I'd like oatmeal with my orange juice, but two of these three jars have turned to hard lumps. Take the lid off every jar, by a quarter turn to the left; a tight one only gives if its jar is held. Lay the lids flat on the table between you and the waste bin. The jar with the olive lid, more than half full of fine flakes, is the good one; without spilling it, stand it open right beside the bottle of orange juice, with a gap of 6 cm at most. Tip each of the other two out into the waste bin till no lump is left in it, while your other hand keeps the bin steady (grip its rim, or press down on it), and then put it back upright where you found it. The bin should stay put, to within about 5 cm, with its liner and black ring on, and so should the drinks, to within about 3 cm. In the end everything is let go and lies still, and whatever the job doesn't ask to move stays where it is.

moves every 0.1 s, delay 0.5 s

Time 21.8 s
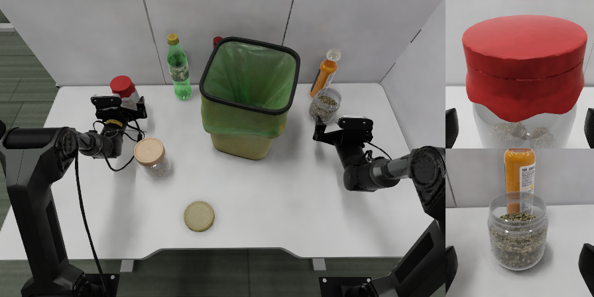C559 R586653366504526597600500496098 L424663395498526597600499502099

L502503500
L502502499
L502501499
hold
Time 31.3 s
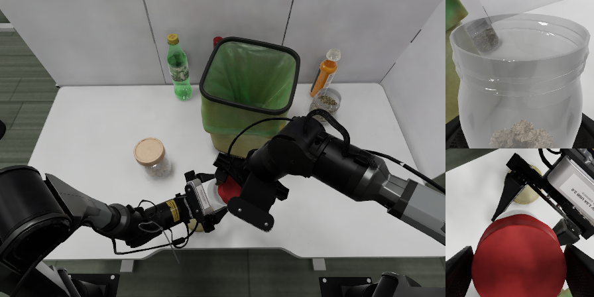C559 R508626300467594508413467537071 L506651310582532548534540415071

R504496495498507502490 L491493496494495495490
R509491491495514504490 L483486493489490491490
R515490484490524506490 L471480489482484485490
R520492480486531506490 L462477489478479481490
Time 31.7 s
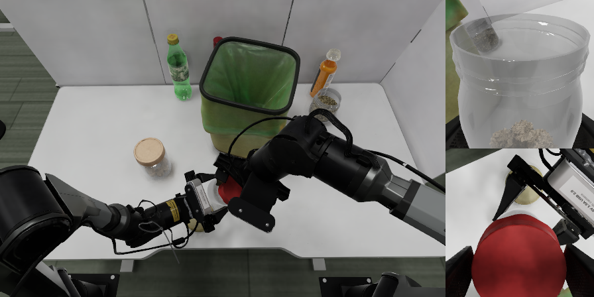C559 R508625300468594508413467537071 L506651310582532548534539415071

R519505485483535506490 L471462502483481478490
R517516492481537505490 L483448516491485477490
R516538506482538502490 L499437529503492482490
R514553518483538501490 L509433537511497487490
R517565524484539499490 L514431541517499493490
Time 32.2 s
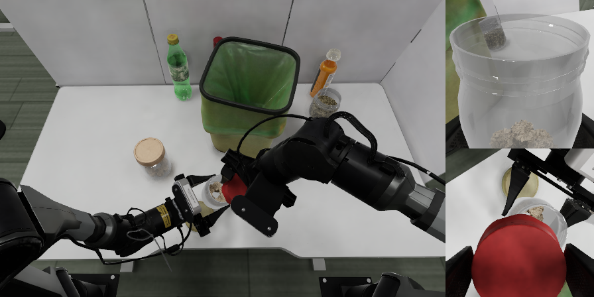C559 R512620297464593510425465556071 L499644306579528554550520416071

R520573525484539498490 L516430540519501496490
R526575520485539497490 L516433543520501501490
R531575516486539497490 L516435547520501504490
R530571509488534498490 L516444555520500509490
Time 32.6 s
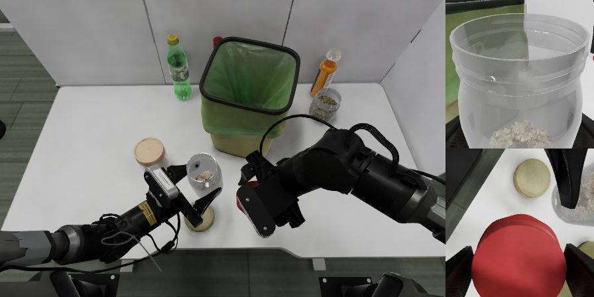C559 R519628297465593508456476587071 L496625313577512563563504423071

R527567505490530498490 L517455562518498513490
R518555502493520499490 L517469570516495517490
R511544500496513499490 L516478575515493520490
R507532499498506499490 L515485579515492521490
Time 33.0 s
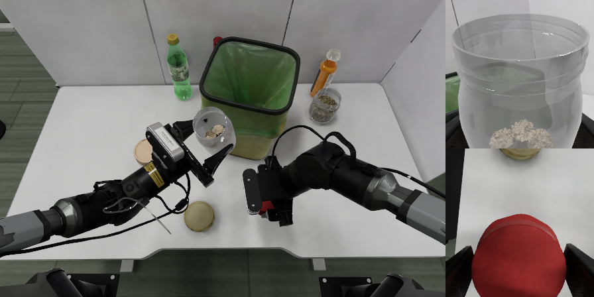C559 R527651303472596507497492600071 L503601327578494562562520424071

R505526498499503499490 L513489581515491521490
R505518498 L511491578516490520490
R504512497 L509491574516489519490
R504508497 L505493560514489515490
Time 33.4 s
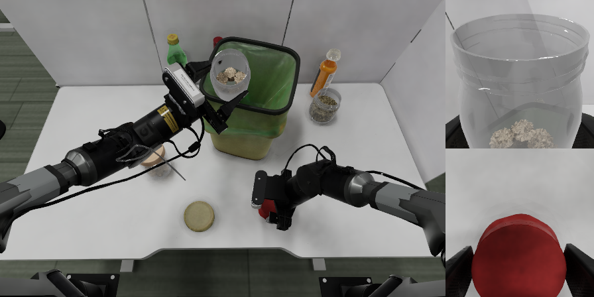C559 R534668305475597506521500598071 L510587345578492562559542431071

R505508496 L501494548511490512490
R505508496 L497497529507493507490
R505508496 L495499516503496503490
R503506497 L494500509501497501490
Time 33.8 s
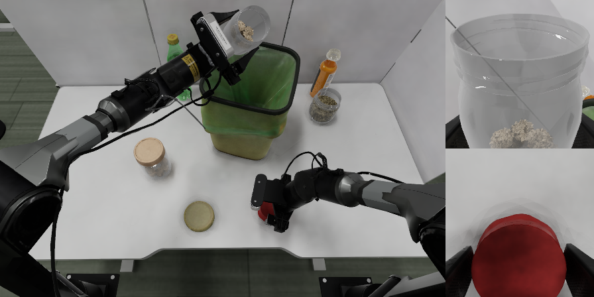C559 R534673305475597507525500597071 L517582373574497568550569448071

R502504498 L494499507
R501502499 L494499506
L494500506
L495500505
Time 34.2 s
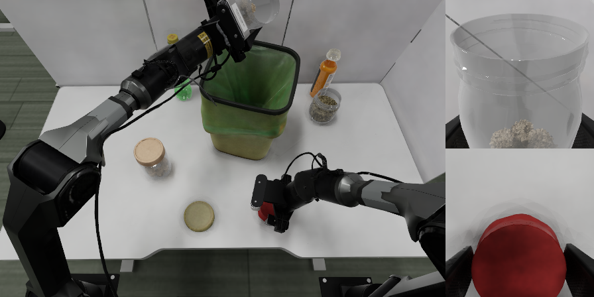C559 R535675305475597506525500597071 L519581384570497572546579459071

L496500504
L498500502
hold
hold
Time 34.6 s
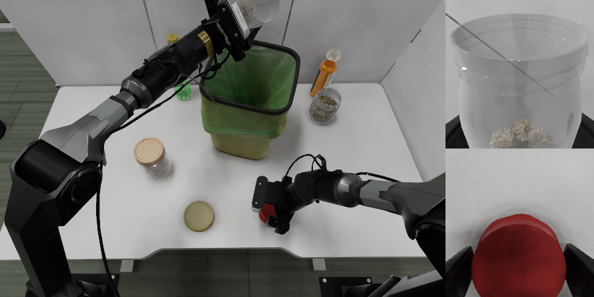C559 R535675304476597506525501597071 L518581384569497572546579460071

hold
R500500500500500500529
R500500500500500500529
R500500500500500500523
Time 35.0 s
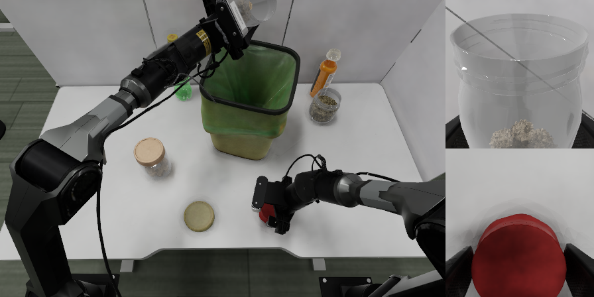C559 R535675304476597506525501597071 L517581386568497573546579460071

R500500500500500500505
hold
hold
hold
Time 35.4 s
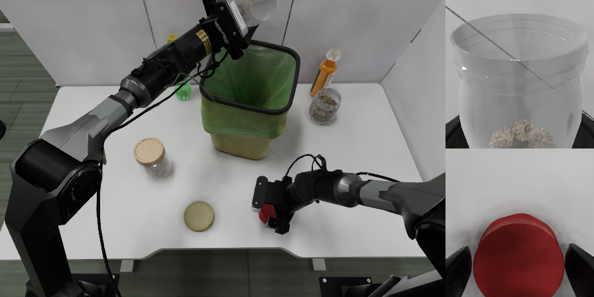C559 R535675304476597506525501597094 L517581386568497573546579460071

R499483502500501501500
R497465504500503501500
R497442514503511502500
R498426523506518502500
R500421532509527503500
R502421537511534504500
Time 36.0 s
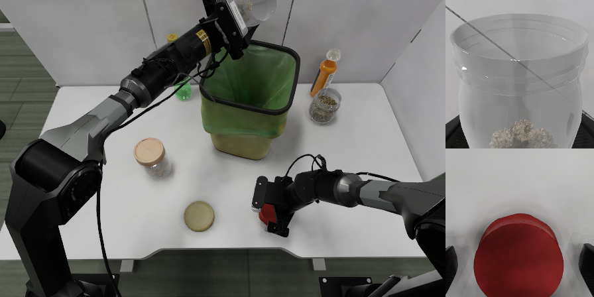C559 R535675304475597506525501597099 L517581386568497573546579460071

R503423538512538507500
R502423538513539510500
R502424536514538513500
R502425534514537514500
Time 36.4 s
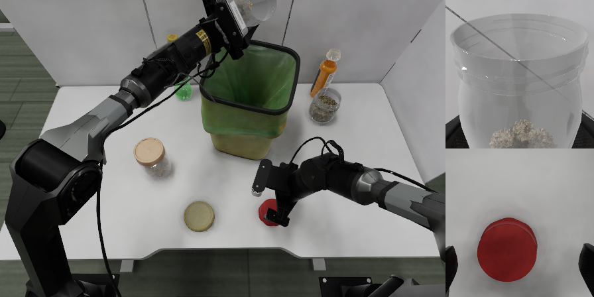C559 R535655310475596514542498591099 L517581386568497573546579460071

R504428535514537515500
R505431536514537516500
R511440543515538514500
R515450550515538510500
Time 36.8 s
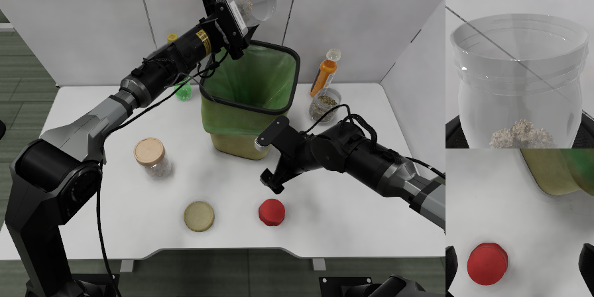C559 R535632323477590537576493564099 L517581386568497573546579460071

R519466557515538504500
R522476560516537499500
R521484553516531496500
R518486545516525494500
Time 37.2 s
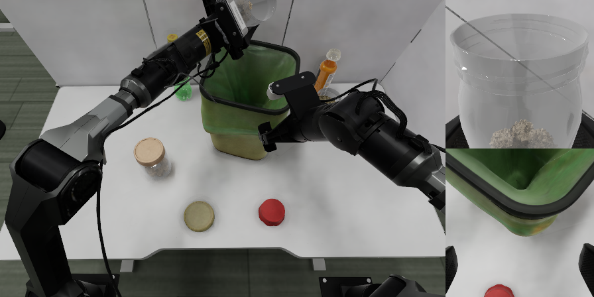C559 R536611336483579559596501527099 L517581386568497573546579460071

R511488527511515496500
R506488512507507498500
R502488503504503500500
R501488501504502500500
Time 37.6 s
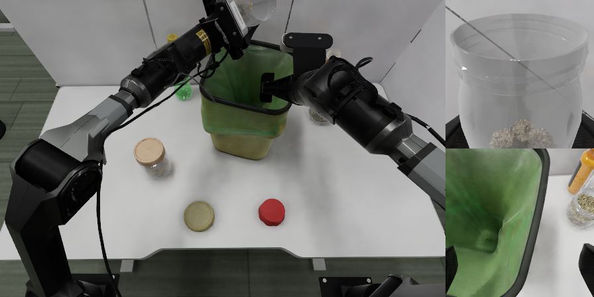C559 R543605355509569572599501486099 L517581386568497573546579460071

R501489501503501500500
R501490501503501500500
R501492500
R501494500
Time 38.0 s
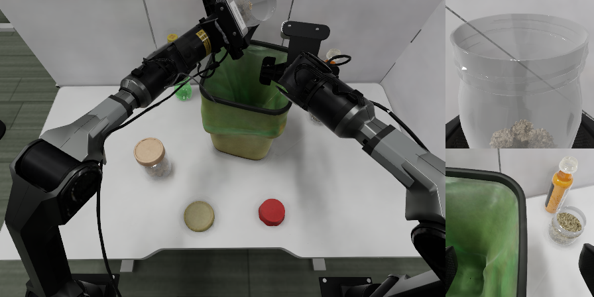C559 R545604361520563575597498475099 L517581386568497573546579460071

R500496500
R500497500
hold
hold
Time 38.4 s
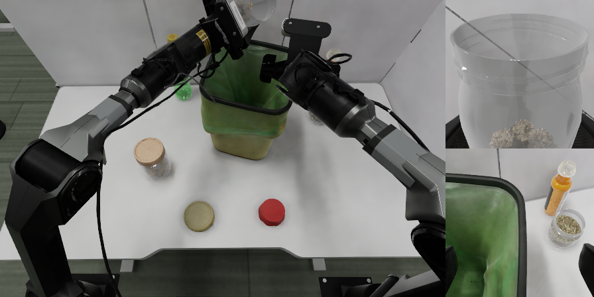C559 R545603361521562576597499475099 L517581386568497573546579460071

hold
R502507503499501500460
R503515506497502501460
R505524510495502502460
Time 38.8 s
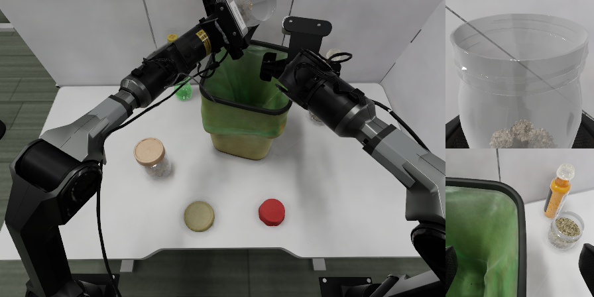C559 R545602361521561576597499474099 L517581386568497573546579460071

R506532514494502502471
R504531513494502502484
R502528511494501502500
R500520506496500502500
R499512504
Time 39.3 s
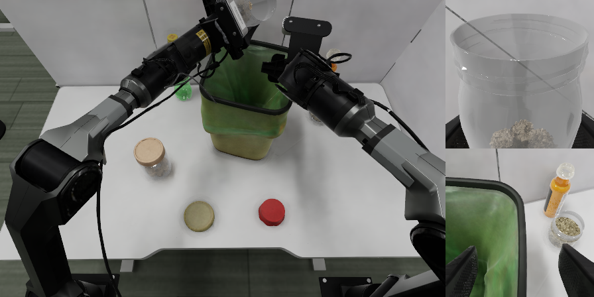C559 R546604362522562575596499473052 L517581386568497573546579460071

R499508503
R499508502
R499508502
R499508501
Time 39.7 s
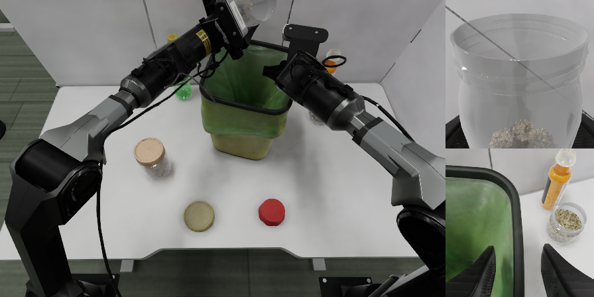C559 R548611365523566571596498471036 L517581386568497573546579460071

R500507501
R500506500
R500504500
R500503500
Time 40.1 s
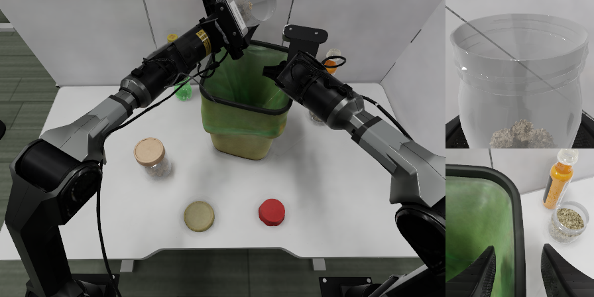C559 R547611366522566571596499471036 L517581386568497573546579460071

hold
hold
R500500500500500499495
R500500501499500499495
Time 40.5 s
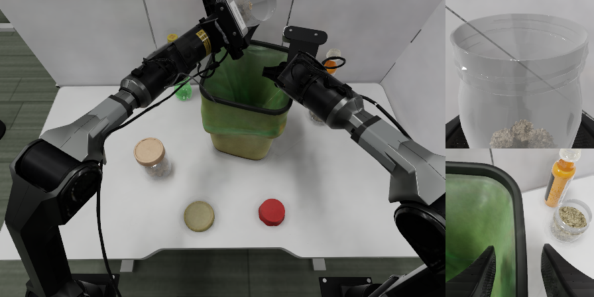C559 R547613366522567571596500471036 L517581386568497573546579460071

R500500500499500499492
R500499500500500499492
R501497500501501500492
R501497500501501500492
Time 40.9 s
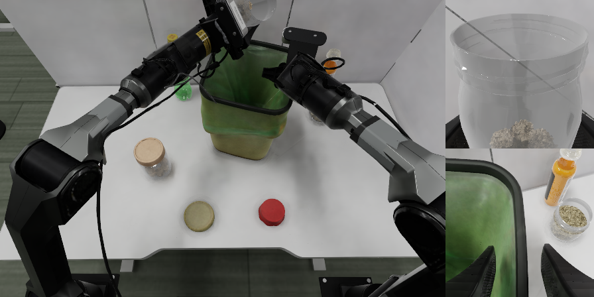C559 R547613366522567571596500471034 L517581386568497573546579460071

R501497500500501500492
R500497500500501500492
R500497500501500500493
R500500500500500500494
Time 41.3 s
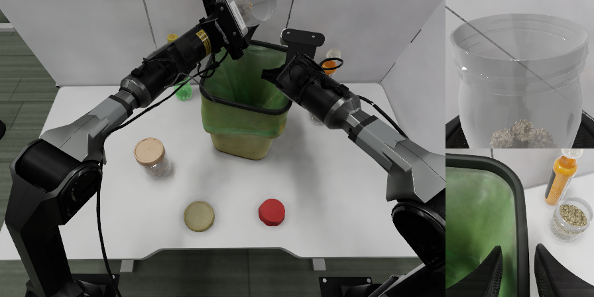C559 R547614366522568570596498472023 L517581386568497573546579460071

R499500500500500500495
R499500500500500500495
R499500500500500500495
R500500501500500500495
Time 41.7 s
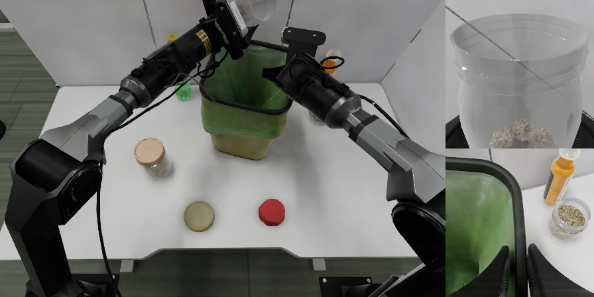C559 R548613366523568570596498471011 L517581386568497573546579460071

R500500501500500500506
hold
hold
L500501500506500507490
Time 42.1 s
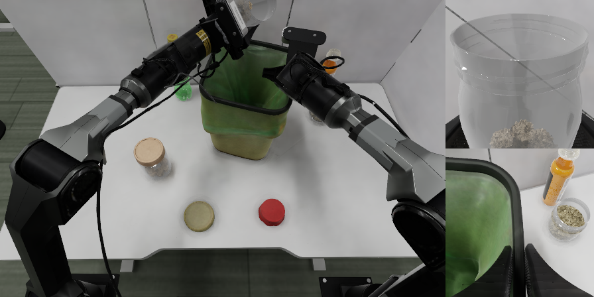C559 R548613366523568570596498471009 L517581386568497573546579460071

L501501500512499515490
L501501500521498525490
L500500500528497531490
L500501501531497535490
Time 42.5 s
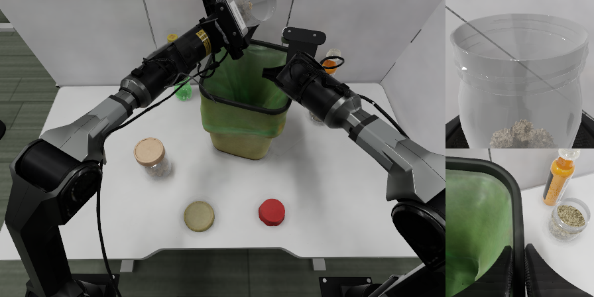C559 R548613366523568570596498471009 L517581386568497573546579460071

L500501501533497536490
L499501501532497536490
L500501501533497537490
L500500500533497536490
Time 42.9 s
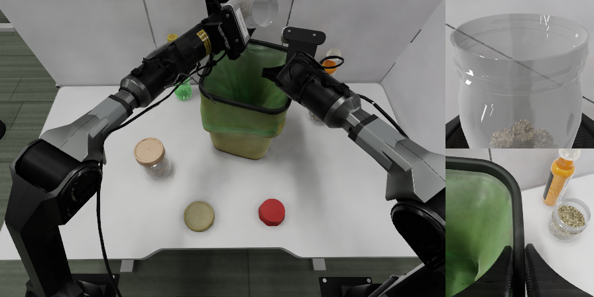C559 R547613366523568570596498471009 L517581386568498573528593477071

L500500500533497537490
L500501501533497537490
L500500501533497536490
L500500501533497536490
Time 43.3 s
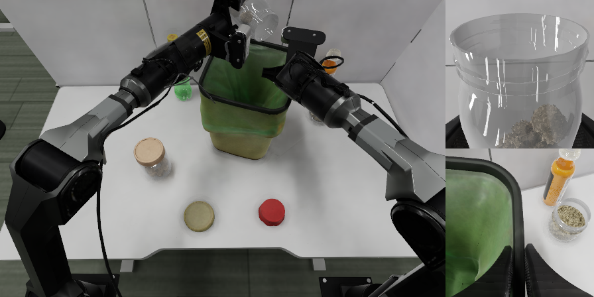C559 R547613366523568570596498471009 L517581386568498573488598514071

L500500501533497536490
L500500501529497532490
L500501501526497529490
L500501501517498519490
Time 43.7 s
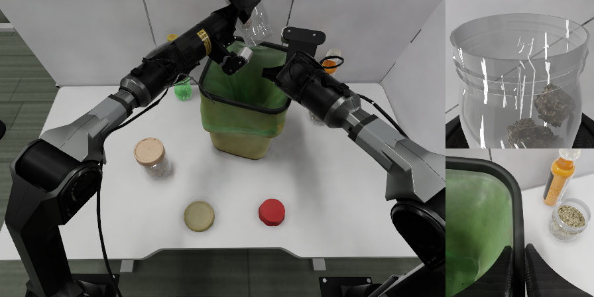C559 R547613366523568570596498471009 L517581386568498573452574547071

L499501501509499510490
L499501501503499504490
hold
hold
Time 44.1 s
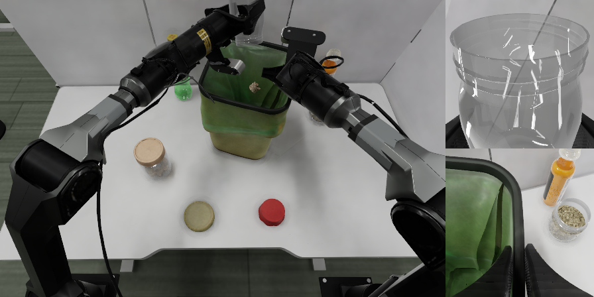C559 R547613366523568570596498471009 L517580386568497574431533565071

hold
hold
hold
hold
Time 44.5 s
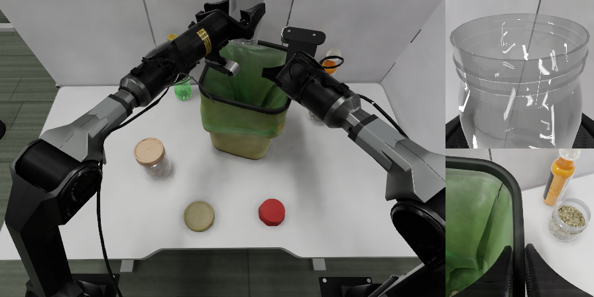C559 R547613366523568570596498471009 L517580386568497574429522566071

hold
hold
hold
hold
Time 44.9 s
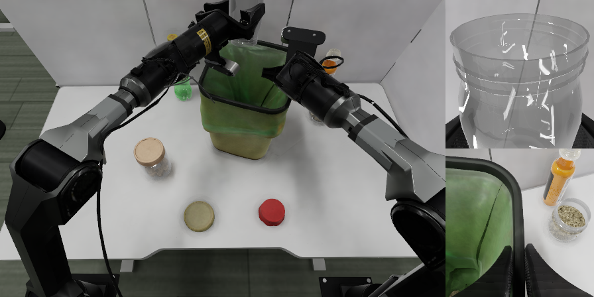C559 R547613366523568570596498471009 L517581386567497574428522566071

R500500500500500500540 L500501500494501493490
R500500500500500500540 L500501500488501487490
R500500500500500500540 L500502500480502479490
R500501499500500500540 L500502499475503473490
R500500499500500500540 L501501499473503470490
R501500500500500500527 L501501499472503470490
R501486492502499499511 L501501499472503469490
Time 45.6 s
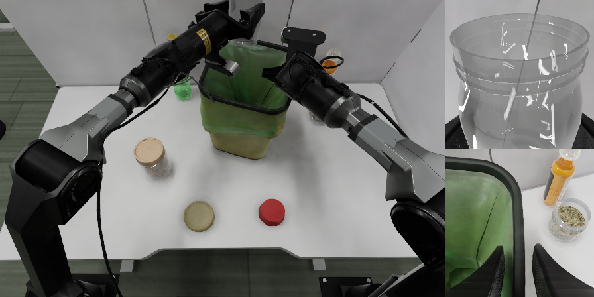C559 R547613366523568570596498471032 L517581386567497574429525565071

R501471484504499498500 L501501499471503469490
R514461467503495498500 L501501499472503469490
R527456453500491498500 L501501499471503468490
R539469441496486498500 L489505501471501470490
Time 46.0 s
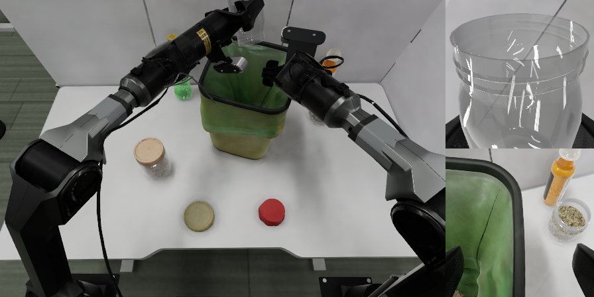C559 R547613366523568570596498471096 L517581386567498574445565552071

R545486435493483499500 L477508504469499470490
R541500430494481501500 L454517506472494475490
R533505429497479502500 L436520506475491479490
R522508431501478502500 L429528503476489480490
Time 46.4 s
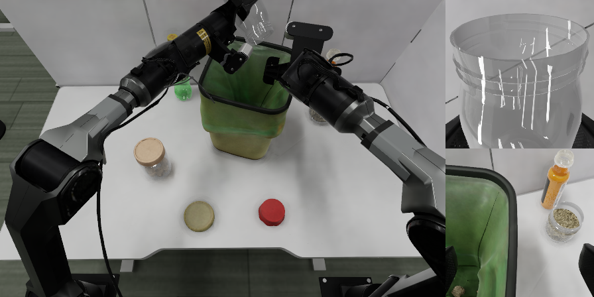C559 R550603358520565573597498476099 L517581386567498574473592528071

R515509435505479502500 L429533501475488478490
R508510447507483502500 L436540499475488475490
R503509458508486501500 L442544498476487471490
R500505477506491501500 L448545499477486468490
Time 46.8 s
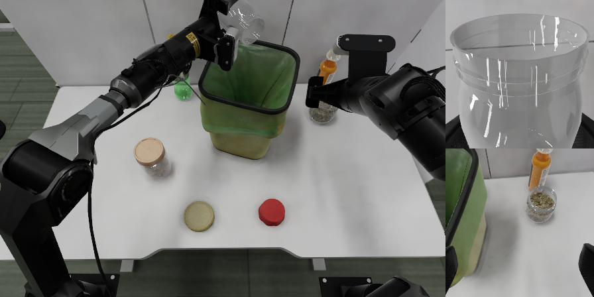C559 R565599335506571571600498494099 L504587388562505578498600495071

R498502490503495500500 L451545500479485467490
R498500498 L451544503481484466490
L451546505483483465490
L450551507485481465490
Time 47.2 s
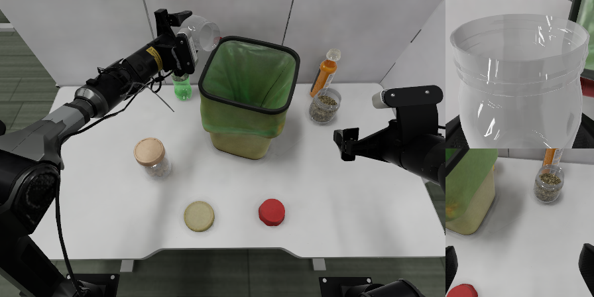C559 R570603316490567573599500513099 L480602389550516585524592468071

L448554508486479466490
L445555509488477466490
L443554509490476466490
L442554508493474467490
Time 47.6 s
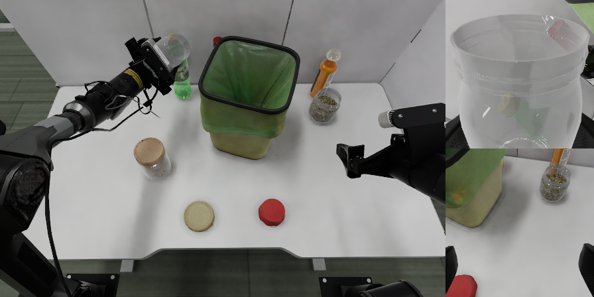C559 R570603314488566574599499517099 L463617390539521590560568458071

L441555506495473469490
L451552505498477475490
L460548504499481480490
L476538505501488488490
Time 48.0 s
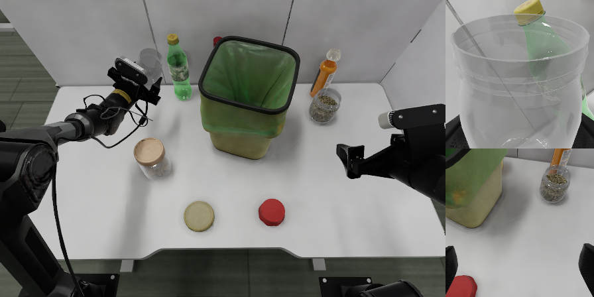C559 R570603314488565575598499517099 L445637393523526594589534469071

L487528507502493493490
L495516507503497497490
L498509506504499498490
L499502504504500499490
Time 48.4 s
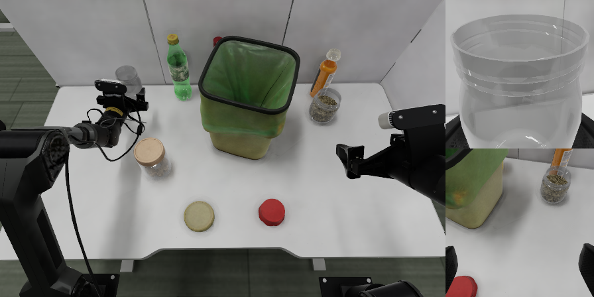C559 R570603314487565575598499518099 L428656395503529596600505495071

L499501502
hold
hold
hold
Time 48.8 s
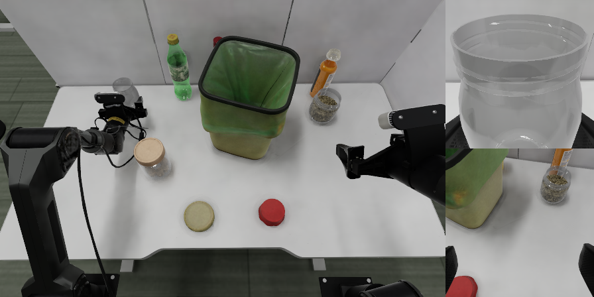C559 R570603314487565575598499518099 L425665396499529596600500501071

R485507504500495502500 L500501500501500499530
R471514508500489503500 L500501500500500499530
R451523511500483503500 L500501500500500499524
R437529513500478502500 L500499500500500500506
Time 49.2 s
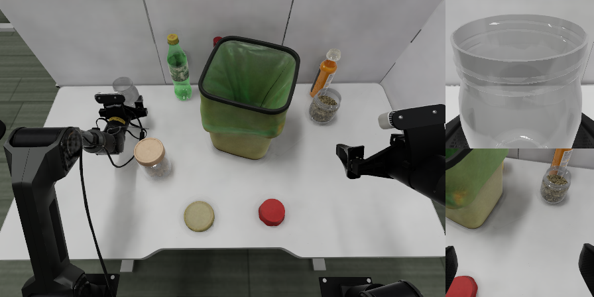C559 R570603314487565575598499518099 L425665397499528596600500501071

R429534513500477502500 L501493488
R427535513500478502500 L501487476
R427535512502479502500 L502476462
R427535511503481502500 L502465454
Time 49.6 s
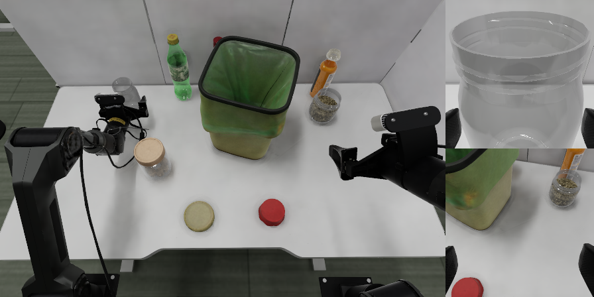C559 R562605315478563574596502527099 L425665397499528596600499501098

R426535510505482503500 L502461454
R426534509506484504500 L502461458
R427534508507485506500 L502468466
R427534508507487507500 L501474473
